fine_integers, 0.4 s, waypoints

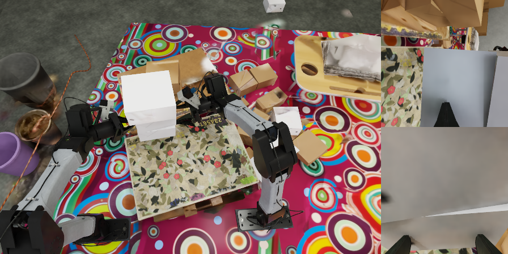R 373 4 217, -15 97 -20, 99 13 -8, 67. L 345 155 228, 45 -79 -42, 8 -43 90, 0. Camera -45 -33 933, 45 -2 -89, -7 -100 -1
37321,422,21729,-12798,-13753,-9532,6740,34499,15515,22812,19944,3796,4282,0

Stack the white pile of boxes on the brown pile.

43624,-2870,28895,-13409,-12454,-10974,6812,42713,9495,29481,18649,2496,3409,0
